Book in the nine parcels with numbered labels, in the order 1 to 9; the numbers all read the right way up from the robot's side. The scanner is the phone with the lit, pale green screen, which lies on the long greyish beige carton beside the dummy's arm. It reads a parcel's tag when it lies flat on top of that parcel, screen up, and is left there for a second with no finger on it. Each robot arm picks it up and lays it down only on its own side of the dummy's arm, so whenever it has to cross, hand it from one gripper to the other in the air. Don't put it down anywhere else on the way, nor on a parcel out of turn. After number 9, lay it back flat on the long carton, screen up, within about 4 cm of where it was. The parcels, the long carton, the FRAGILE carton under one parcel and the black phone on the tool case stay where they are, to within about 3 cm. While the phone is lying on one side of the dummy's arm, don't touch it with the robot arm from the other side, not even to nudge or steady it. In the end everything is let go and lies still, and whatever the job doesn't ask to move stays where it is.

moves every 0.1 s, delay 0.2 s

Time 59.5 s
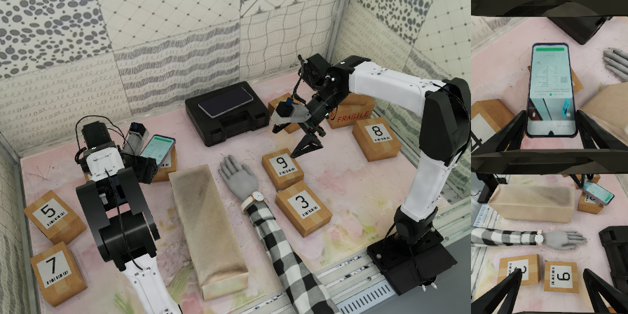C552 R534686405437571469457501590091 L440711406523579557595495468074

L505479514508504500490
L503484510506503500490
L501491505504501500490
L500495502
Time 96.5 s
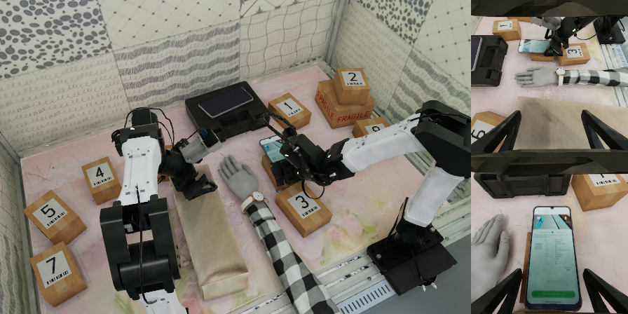C552 R542719413474573564592499539074 L487687382563572529543498410091

R500500500501500501460
R500500501500500501460
R500492501
R499485500501499501490
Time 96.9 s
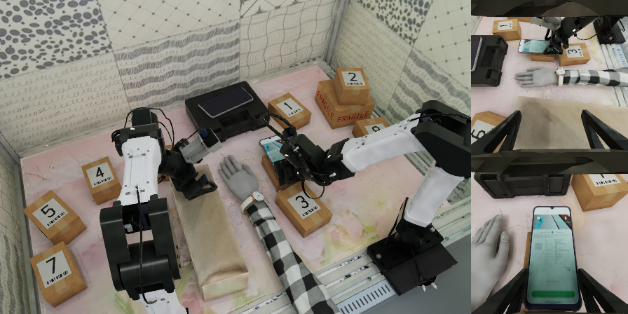C552 R542719413474573563592499539074 L487687382563572529543498410091

R496467497500493501490
R493449496500487500490
R485437493501474501490
R478434491502463502490
R476447485502453501490
R474460480502446499490
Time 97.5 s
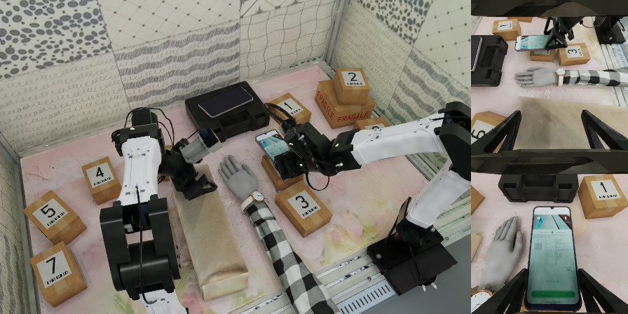C552 R539705412462573557584501555074 L487687382563572529543498410091

R471467475502441499490
R468466472502438501490
R465465471502436503490
R466469470501435504490
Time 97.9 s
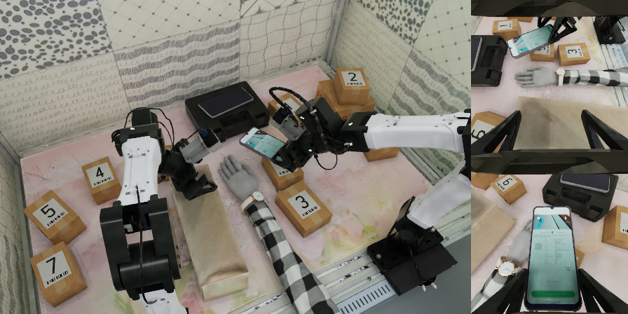C552 R533697409443575532549501587074 L487687382563572529543498410091

R471478468500439504490
R477483466499442504490
R484490466499451504490
R488494469498457504490
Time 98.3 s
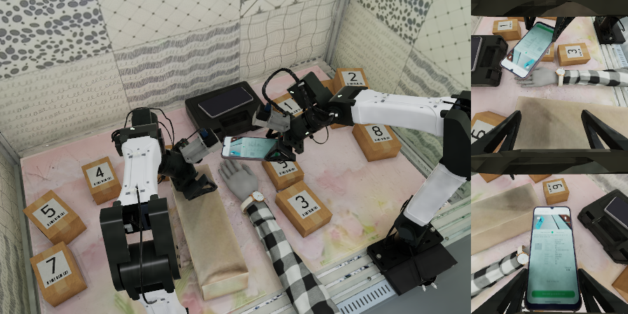C552 R523691405435576498497500600074 L487687382563572529543498410091

R494495473497468504490
R497494478496476504490
R499491481496484505490
R499488485496489505490
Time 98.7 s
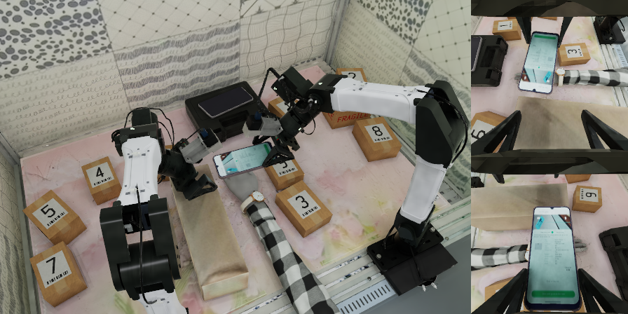C552 R519693401440577478466500594074 L487687382563572529543498410091

R498486487496493505490
R498486489496494505490
R497487489495495505490
R498487489495495505490
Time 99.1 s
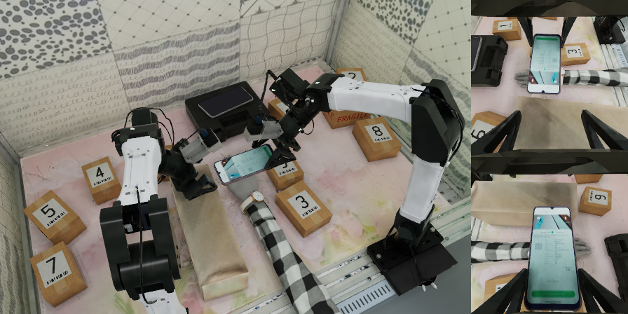C552 R520694400441577476461499592074 L487687382563572529543498410091

R497488490495496505490
R498491493496497504490
R499494495497498502490
R500496498
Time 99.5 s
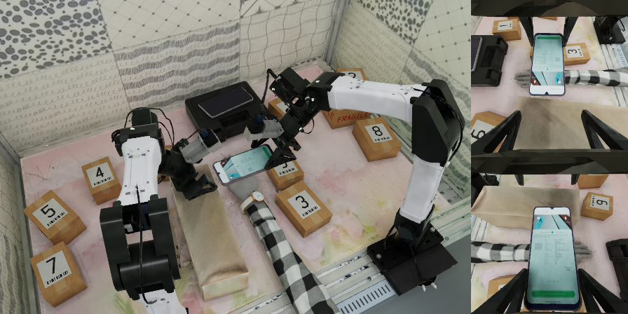C552 R519691398439574471458501591074 L487687382563572529543498410091

hold
hold
R501502501
hold
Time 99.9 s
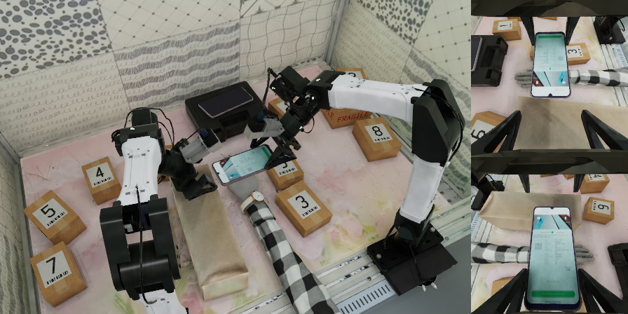C552 R519690397439572469457502590074 L487687382563572529543498410091

hold
L505502503
L510505505
L520508511
L530512514
L531514515
L526516514497498501500
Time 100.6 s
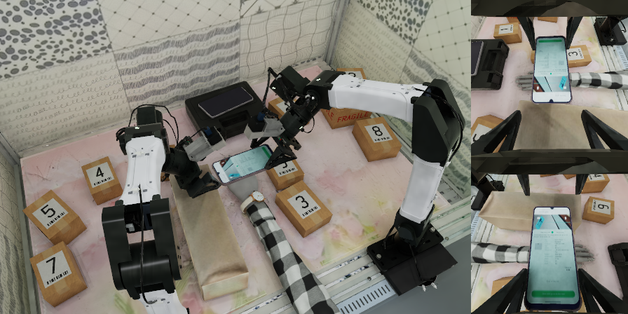C552 R519690397439572469457502590074 L492686385564571530542500409091

L515517512496497502500
L508519510495496502500
L502519508495497502500
L499517506496497502500
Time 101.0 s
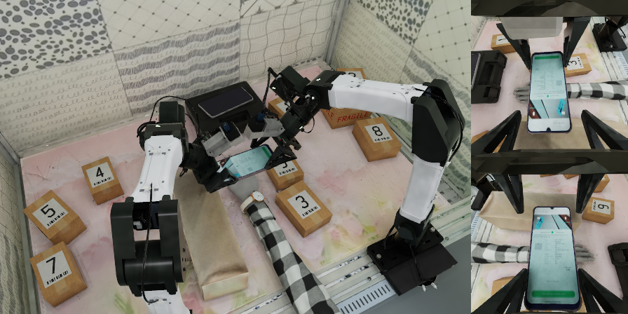C552 R519690397439572469457502590074 L500686388565570530541501409091

L498516504496498503500
L499515503496498503500
L499515503496499503500
L499515503497499502500
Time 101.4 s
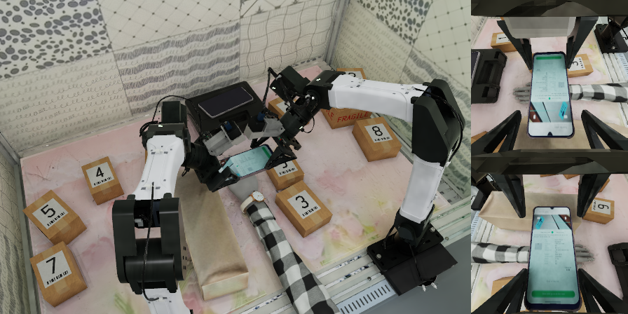C552 R519690397439572469457502590074 L500687388565570530542500409091

L499513503497499502500
L499508502
L500504500
hold
